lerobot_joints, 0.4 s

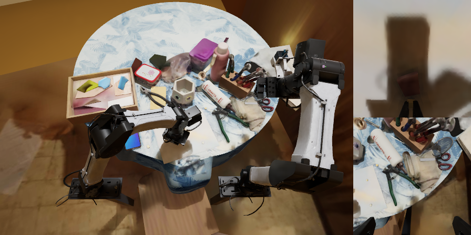R joints -13 78 97 -84 -7 -12, 274 -355 301, 44 2 -90, 0 -100 -2, 95. L joints -59 121 87 -58 0 -34, 198 -24 20, -1 2 -100, -44 -90 -1, 7. Camera -127 -16 857, 48 -1 -88, -1 -100 1
{"right_j1.pos": -13.4, "right_j2.pos": 77.7, "right_j3.pos": 97.0, "right_j4.pos": -84.3, "right_j5.pos": -6.8, "right_j6.pos": -12.1, "right_grip.pos": 100, "left_j1.pos": -59.0, "left_j2.pos": 121.2, "left_j3.pos": 87.4, "left_j4.pos": -57.5, "left_j5.pos": 0.3, "left_j6.pos": -33.6, "left_grip.pos": 7}

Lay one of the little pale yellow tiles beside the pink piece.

{"right_j1.pos": -13.4, "right_j2.pos": 77.7, "right_j3.pos": 97.0, "right_j4.pos": -84.3, "right_j5.pos": -6.8, "right_j6.pos": -12.1, "right_grip.pos": 100, "left_j1.pos": -59.0, "left_j2.pos": 121.4, "left_j3.pos": 87.4, "left_j4.pos": -57.3, "left_j5.pos": 0.3, "left_j6.pos": -33.6, "left_grip.pos": 21}
